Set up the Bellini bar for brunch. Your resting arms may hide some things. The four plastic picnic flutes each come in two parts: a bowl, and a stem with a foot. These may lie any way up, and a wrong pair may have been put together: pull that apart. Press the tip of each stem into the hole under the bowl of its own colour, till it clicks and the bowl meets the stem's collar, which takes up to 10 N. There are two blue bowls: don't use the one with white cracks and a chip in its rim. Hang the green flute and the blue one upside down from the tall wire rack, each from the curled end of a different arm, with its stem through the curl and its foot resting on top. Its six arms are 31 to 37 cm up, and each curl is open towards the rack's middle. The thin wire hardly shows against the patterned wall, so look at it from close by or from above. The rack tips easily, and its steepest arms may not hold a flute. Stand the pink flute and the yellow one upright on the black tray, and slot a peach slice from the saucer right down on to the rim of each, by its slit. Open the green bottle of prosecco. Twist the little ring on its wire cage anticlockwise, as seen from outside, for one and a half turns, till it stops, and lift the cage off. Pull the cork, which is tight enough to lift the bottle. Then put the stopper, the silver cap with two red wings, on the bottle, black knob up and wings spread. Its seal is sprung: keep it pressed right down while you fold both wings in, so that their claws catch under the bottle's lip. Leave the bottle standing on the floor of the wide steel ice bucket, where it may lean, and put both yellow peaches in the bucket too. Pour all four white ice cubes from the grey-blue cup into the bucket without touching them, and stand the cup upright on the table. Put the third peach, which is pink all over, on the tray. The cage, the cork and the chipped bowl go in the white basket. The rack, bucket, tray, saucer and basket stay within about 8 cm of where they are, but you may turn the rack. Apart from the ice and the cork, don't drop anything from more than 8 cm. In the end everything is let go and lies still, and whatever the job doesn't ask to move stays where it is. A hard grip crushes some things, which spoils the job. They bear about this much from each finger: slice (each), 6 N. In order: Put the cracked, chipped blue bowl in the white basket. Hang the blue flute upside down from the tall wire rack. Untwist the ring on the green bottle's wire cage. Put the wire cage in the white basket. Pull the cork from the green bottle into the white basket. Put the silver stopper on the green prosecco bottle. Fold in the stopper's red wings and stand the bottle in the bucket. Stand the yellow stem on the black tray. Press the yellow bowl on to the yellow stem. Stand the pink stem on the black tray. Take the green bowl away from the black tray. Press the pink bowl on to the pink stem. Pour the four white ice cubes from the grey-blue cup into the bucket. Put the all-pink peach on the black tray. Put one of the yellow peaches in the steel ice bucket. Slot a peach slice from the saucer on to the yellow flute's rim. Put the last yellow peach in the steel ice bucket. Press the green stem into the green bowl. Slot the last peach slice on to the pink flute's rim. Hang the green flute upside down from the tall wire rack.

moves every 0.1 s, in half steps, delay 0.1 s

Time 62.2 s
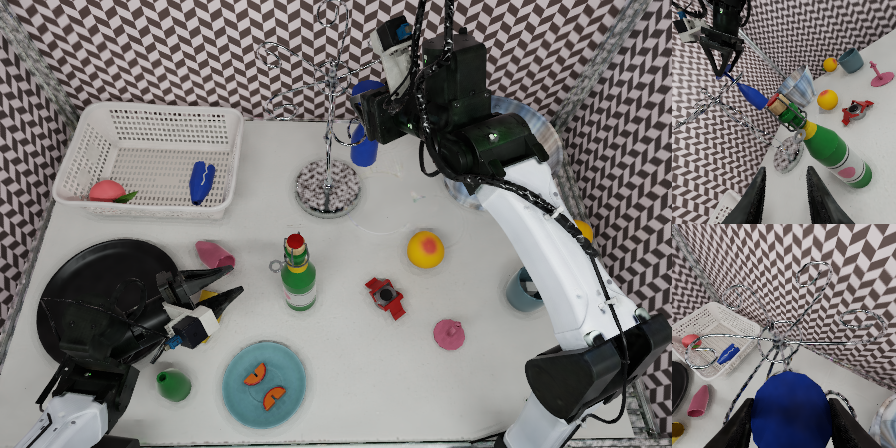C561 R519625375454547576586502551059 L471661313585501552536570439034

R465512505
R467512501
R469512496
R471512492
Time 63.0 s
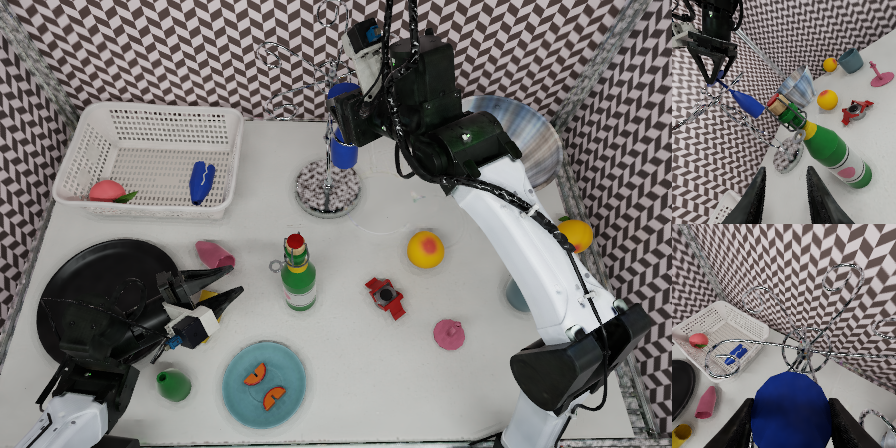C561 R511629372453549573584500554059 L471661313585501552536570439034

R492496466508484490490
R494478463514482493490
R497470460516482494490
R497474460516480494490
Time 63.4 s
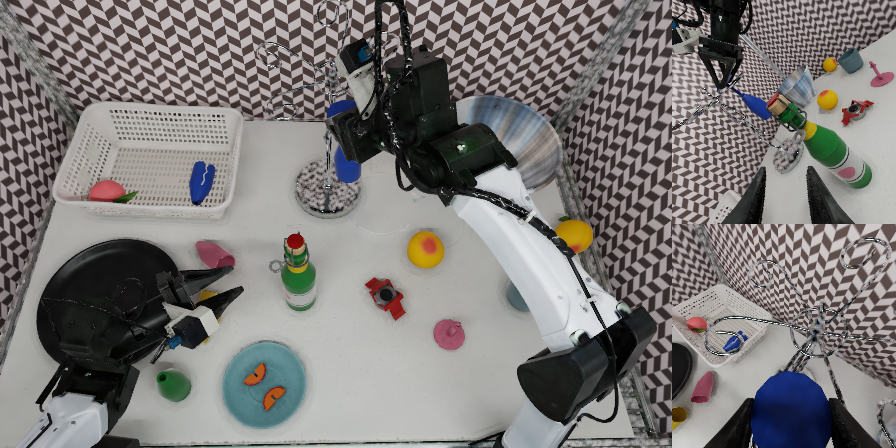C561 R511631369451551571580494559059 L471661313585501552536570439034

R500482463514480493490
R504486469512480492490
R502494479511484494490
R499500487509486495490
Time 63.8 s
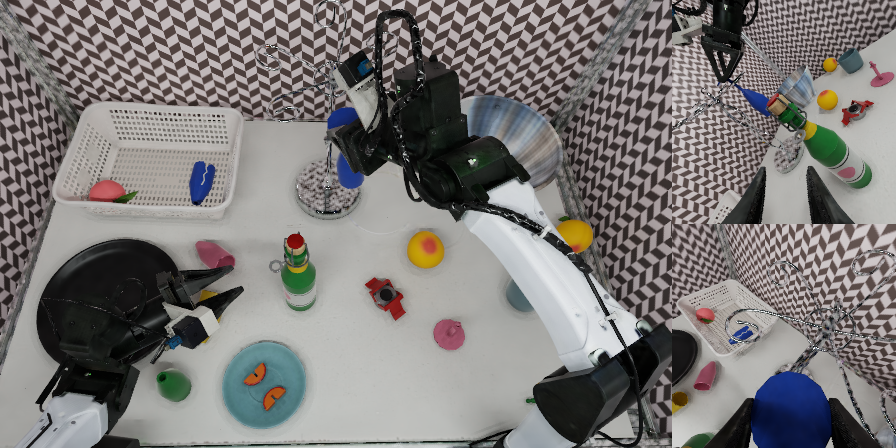C561 R511631364447550569575488566059 L471661313585501552536570439034

R497502492508488497490
R497502497508488497490
R499500497508488497490
R502500496508490497490
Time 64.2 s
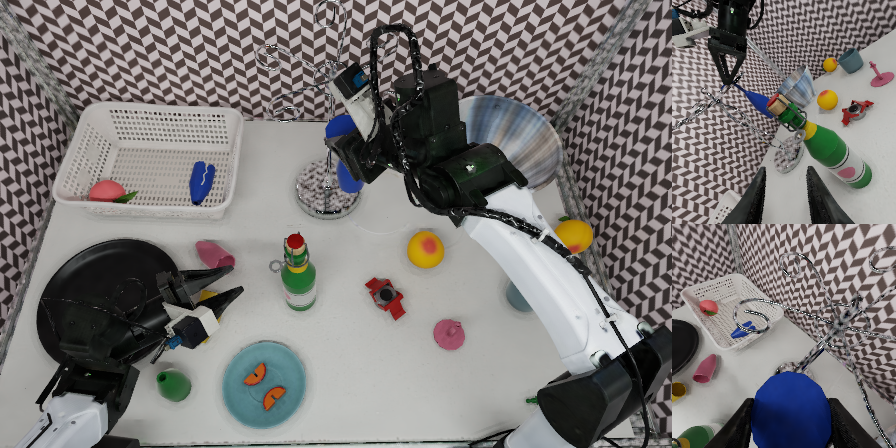C561 R510634363445550567571485569059 L471661313585501552536570439034

R502492496507492499490
R500488496506494500490
R500486496506496502490
R502486494
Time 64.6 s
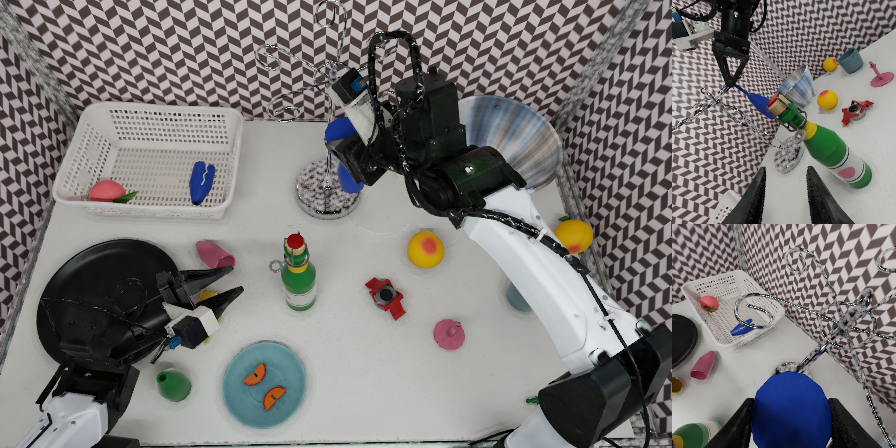C561 R510635363444550567569483570059 L471661313585501552536570439034

R502486494
R502486494
R502486494
R502486494
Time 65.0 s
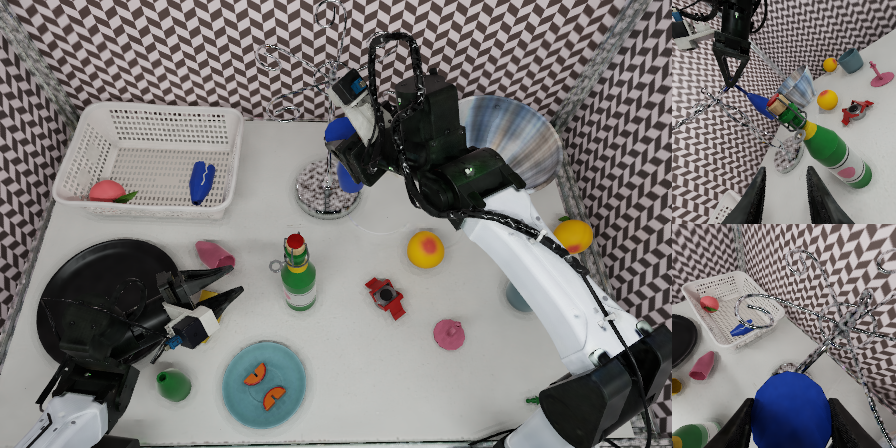C561 R510635363444549567569483570059 L471661313585501552536570439034

R502486494
R502486494
R502484494
R502486494
R502486494
R502486494
R502486494
R502486496
R503488497
R503492499
R501494498
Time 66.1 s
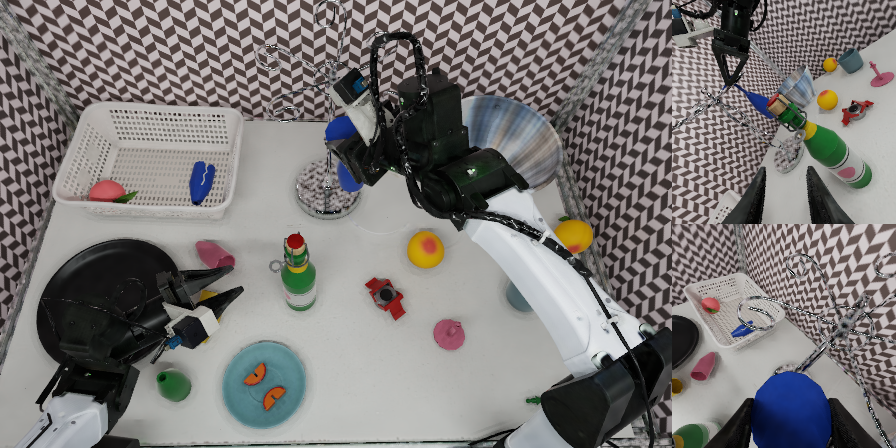C561 R510634363443548567569483571059 L471661313585501552536570439034

hold
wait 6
R500506500
R500512500
R500514500
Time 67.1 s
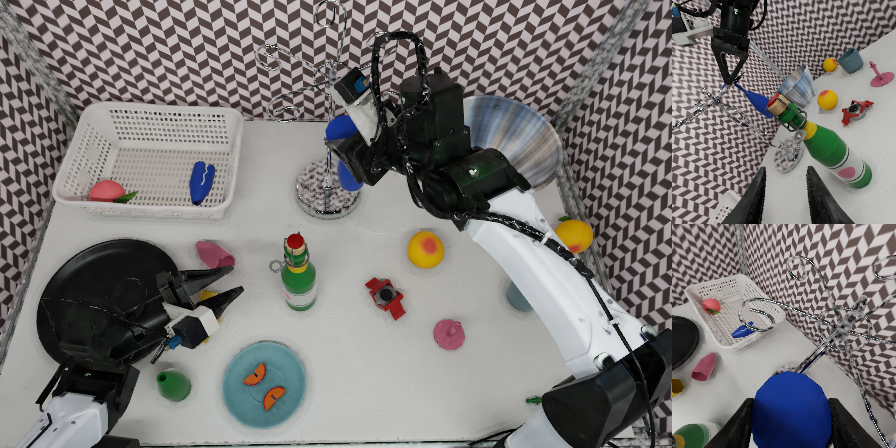C561 R510634362443548567568483571059 L471661313585501552536570439034

R499516502
R499516502
R499514502
R499512502
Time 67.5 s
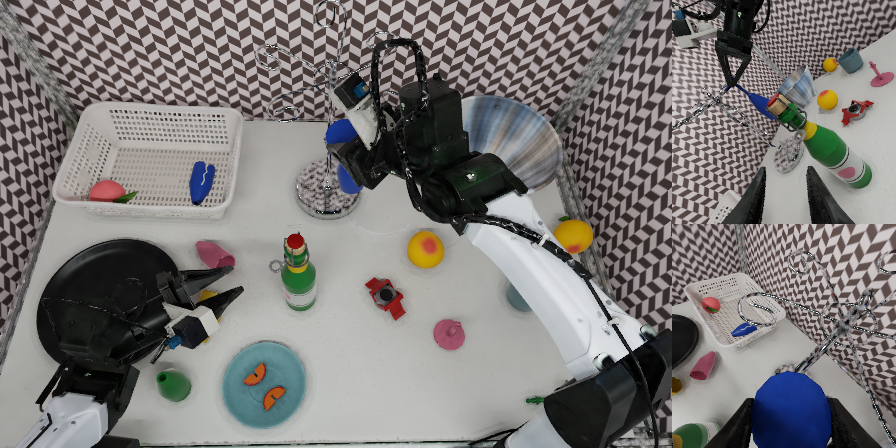C561 R510635362443547567568483571059 L471661313585501552536570439034

R499512502
R499512502
R501512503
R501512503
R499512502
R499512502
R501512503
R501512503
R499512502
R499512502
R501512503
R501512503
R499512502496500498514
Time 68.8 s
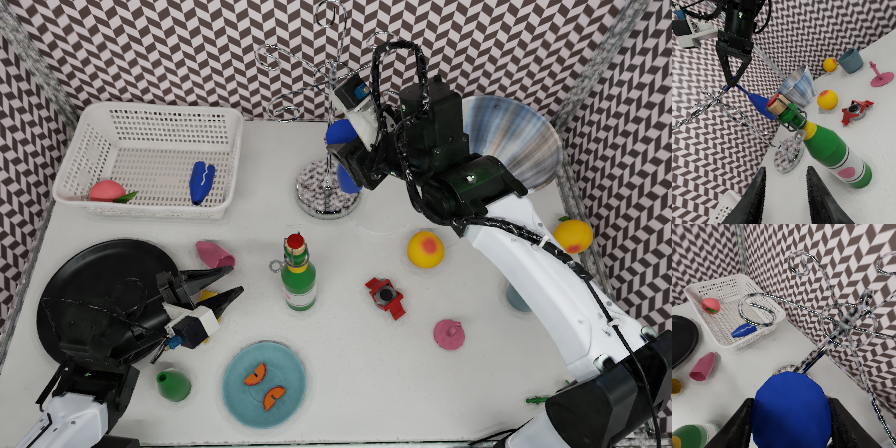C561 R510635362442547567568483571059 L471661313585501552536570439034

R499512502496500498509
R501512503496500498508
R501512503
R501512503
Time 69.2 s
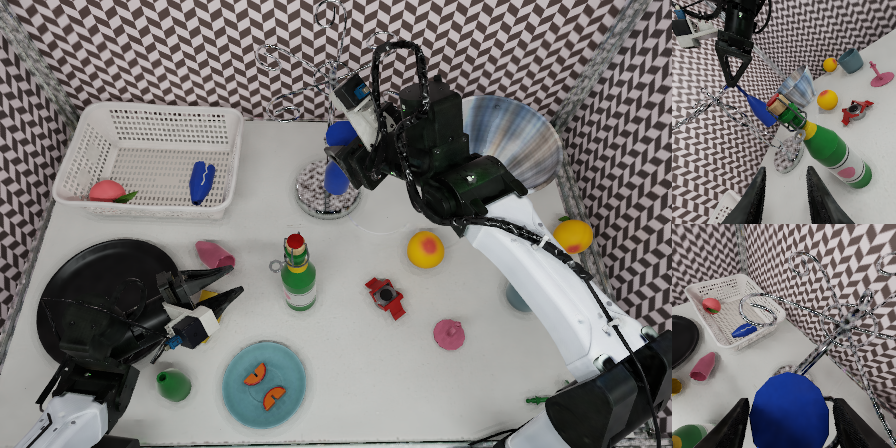C561 R510635362442547567568483571068 L471661313585501552536570439034

R501512503
R501512503
R505494498
R508476492
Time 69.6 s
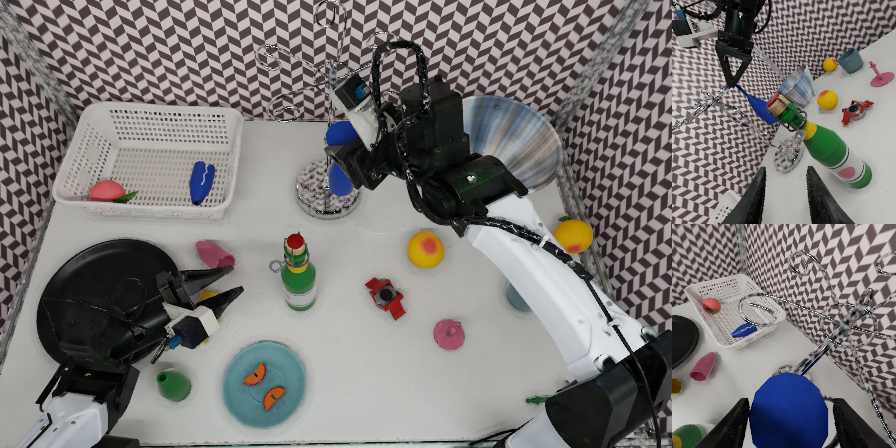C561 R510635362442547567568483571068 L471661313585501552536570439034

R516460483
R519450475
R531464461
R538474451
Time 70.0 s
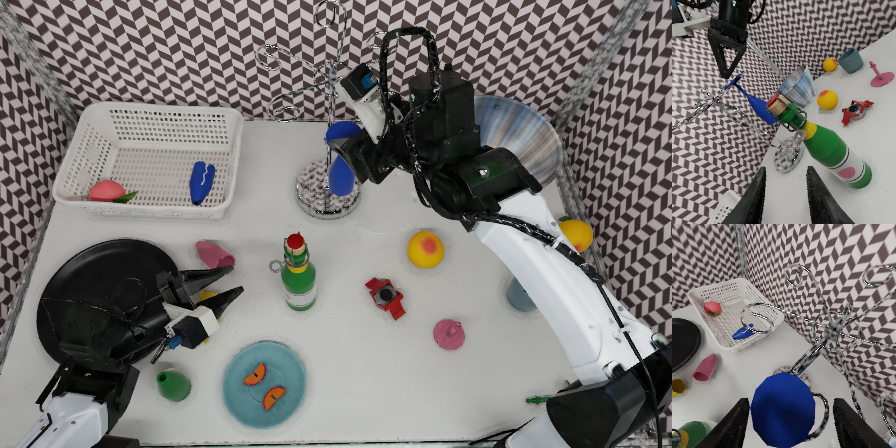C561 R513629360442547567569483571068 L471661313585501552536570439034

R539484449
R534498456
R525514465493498495500
R519524475492498494500
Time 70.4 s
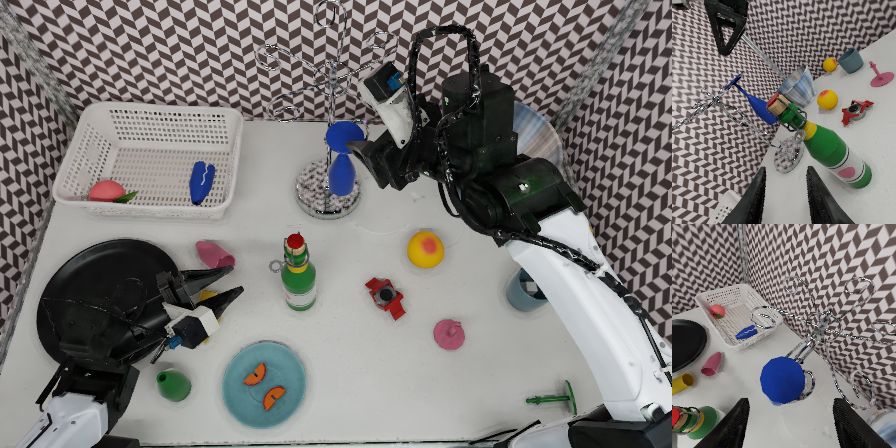C561 R519622354442544569569482570068 L471661313585501552536570439034

R516524478492498494500
R513520479491500496500
R513514479493500497500
R513514479493500497500
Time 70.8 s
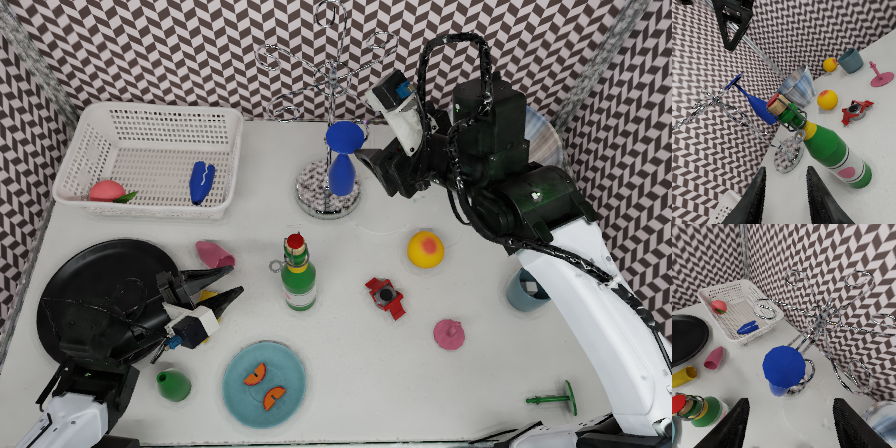C561 R521623351442545568568482571068 L471661313585501552536570439034

R515514480493500497500
R511518485493500497500
R506518490493500497500
R503520493493500497500
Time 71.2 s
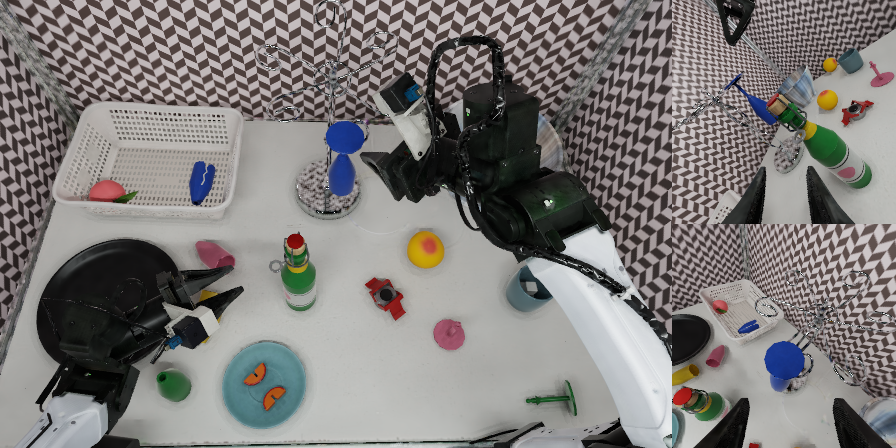C561 R522622349442545568569482570068 L471661313585501552536570439034

R500520494493500497500
R500520494493500497500
R502520494493500497500
R502520494493500497500
R500520496493500497500
R500520496493500497500
R502520496493500497500
R502520496493500497500
R502518496494500498500
R500518496494500498500
R500518496494500498500
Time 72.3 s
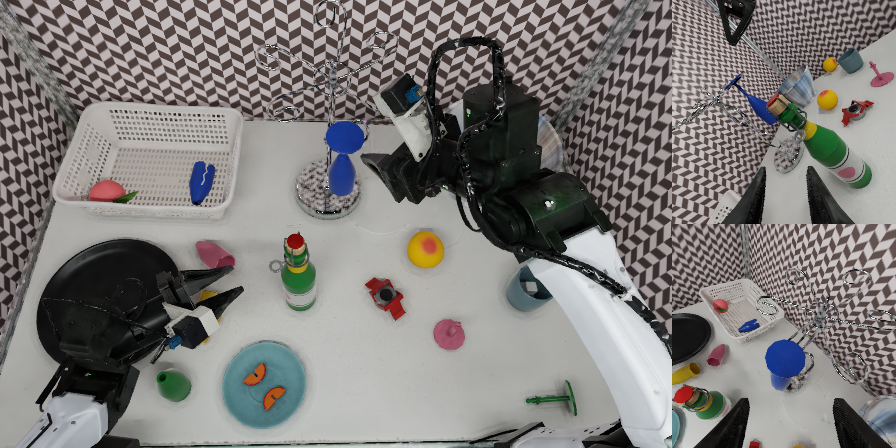C561 R522623349442546568569482570068 L471661313585501552536570439034

R502516496494500498500
R502514496
R502514496
R502514496
R500514496
R502514496
R502514496
R502514496
R500514496
R500514496
R502512496
R502512496
R491540485495486502527
R482566475492474508527
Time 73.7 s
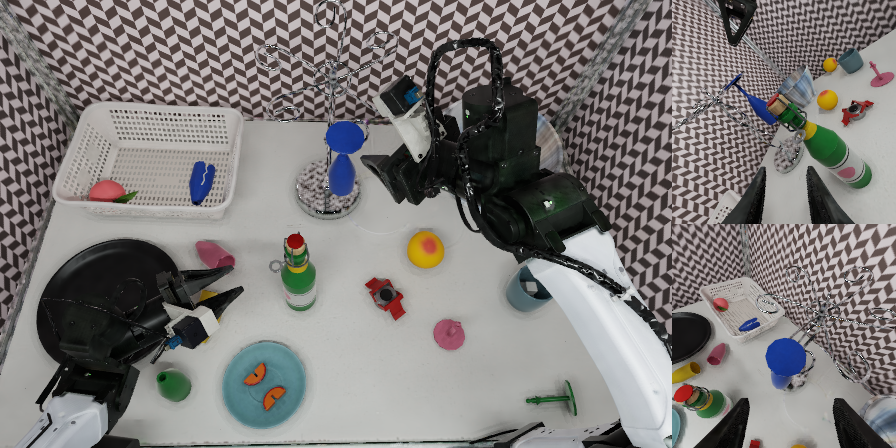C561 R522624349442546567568483571079 L471661313585501552536570439034

R480570474494472508515
R473564476499466513500
R468554478504462517500
R472546478506464518500
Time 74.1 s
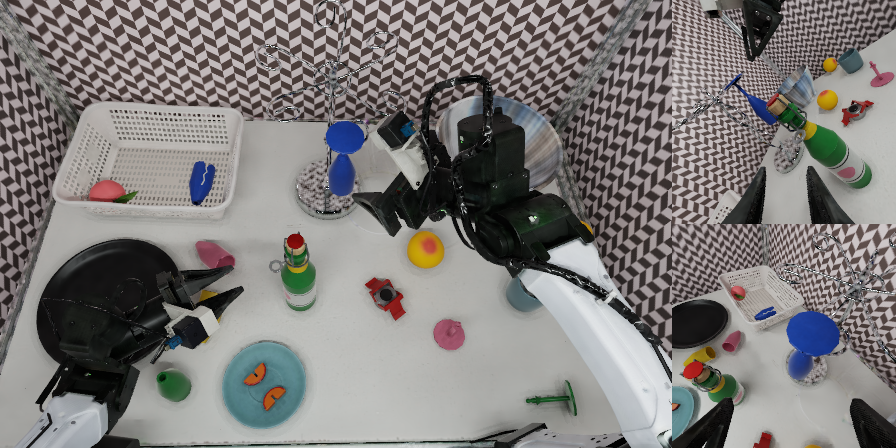C561 R521639344432548555558490581094 L471661313585501552536570439034

R472548478506462518500
R471552475505460519500
R475548477506462518500
R475558477503460519500
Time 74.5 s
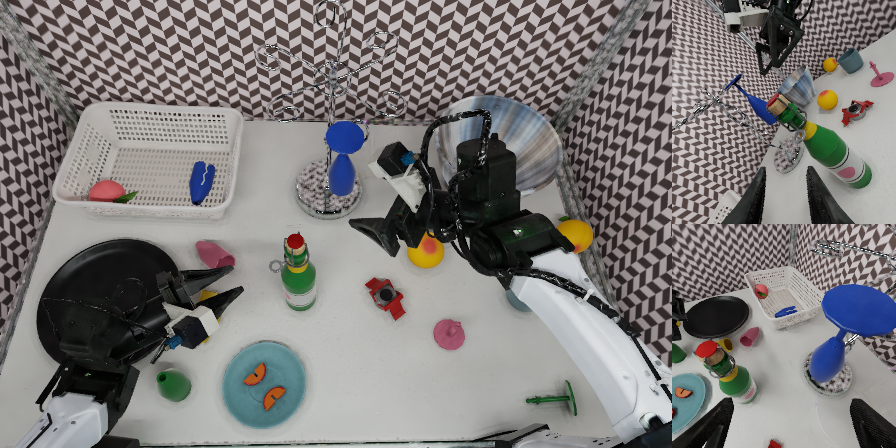C561 R519649340420543542545495589094 L471661313585501552536570439034

R474566478503458519500
R475570481500462515500
R477582477498460514500
R480578476499458517500
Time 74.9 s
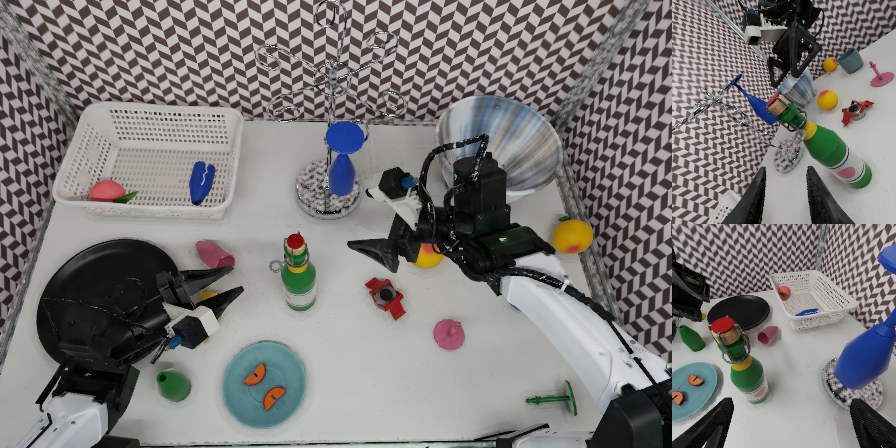C561 R516659337411537528529498596094 L471661313585501552536570439034

R483572478499462517500
R485580474498460516500
R482582471498458516500
R484574472498462516500
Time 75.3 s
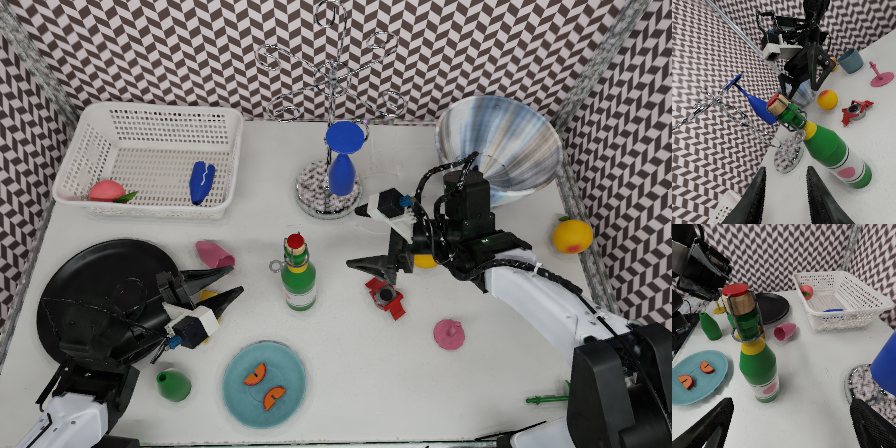C561 R515670335405530512512500599094 L471661313585501552536570439034

R483580469496462516500
R483574467496464516500
R484568470496466514500
R487552475497472512500
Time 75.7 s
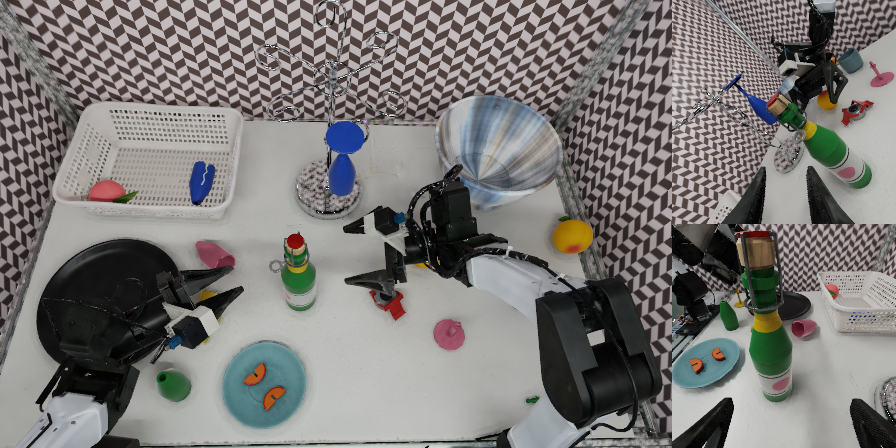C561 R513682332403525496496502600094 L471661313585501552536570439034

R478532480498476510500
R473520482496482509500
R471518481492484508500
R469520481491486505500
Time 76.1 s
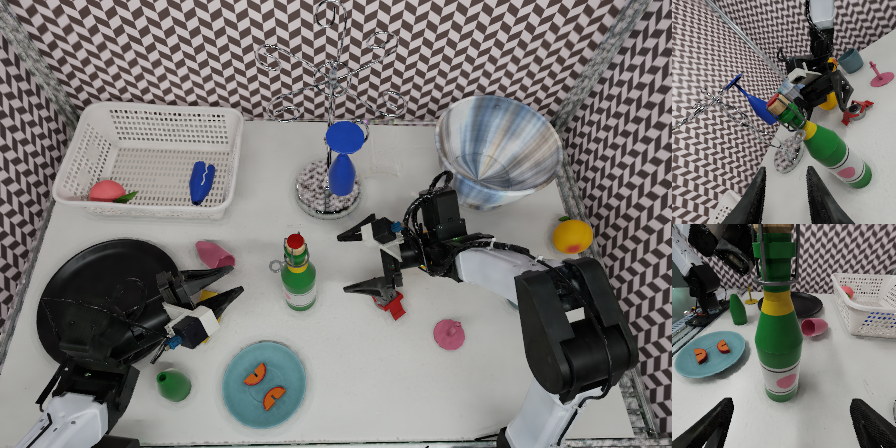C561 R510685331403521489489498599094 L471661313585501552536570439034

R473522482490488504500
R476520486488490504500
R477520488488490504500
R477522488487490501500
